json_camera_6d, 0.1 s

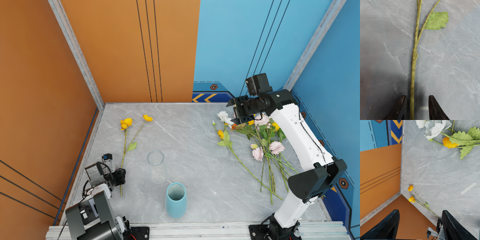R 220 -31 801, -37 14 92, 27 96 -4, 60. L -286 254 905, 14 -8 99, 95 -26 -15, 29. Camera 880, 1 -64 -77
{"right": {"position": [0.220, -0.031, 0.801], "rotation": [0.890, -0.238, 0.390, 0.273, 0.961, -0.035], "gripper": 0.060}, "left": {"position": [-0.286, 0.254, 0.905], "rotation": [-0.265, -0.963, -0.040, 0.954, -0.256, -0.154], "gripper": 0.029}}

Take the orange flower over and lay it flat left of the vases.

{"right": {"position": [0.220, -0.031, 0.801], "rotation": [0.890, -0.238, 0.390, 0.273, 0.961, -0.035], "gripper": 0.060}, "left": {"position": [-0.290, 0.258, 0.887], "rotation": [-0.279, -0.960, -0.003, 0.953, -0.276, -0.120], "gripper": 0.031}}
